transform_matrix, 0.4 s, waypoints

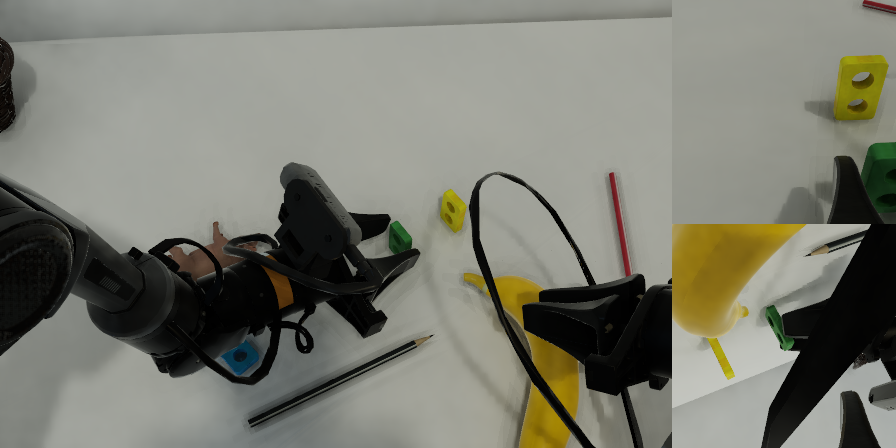R 214 -137 118, 44 72 -53, -60 68 42, 21. L 327 -26 34, 50 -79 -35, -84 -54 0, 39. Camera -2 5 587, 54 3 -84, 0 -100 -4
right matrix: -0.663 -0.604 0.442 0.214 -0.133 0.677 0.724 -0.137 -0.737 0.421 -0.529 0.118; gripper: 0.021
left matrix: 0.185 -0.844 0.504 0.327 -0.295 -0.536 -0.791 -0.026 0.937 -0.002 -0.348 0.034; gripper: 0.039

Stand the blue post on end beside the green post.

right matrix: -0.666 -0.604 0.438 0.214 -0.134 0.674 0.726 -0.137 -0.734 0.425 -0.530 0.118; gripper: 0.022
left matrix: 0.043 -0.859 0.511 0.307 -0.609 -0.428 -0.668 0.004 0.792 -0.282 -0.541 0.064; gripper: 0.040
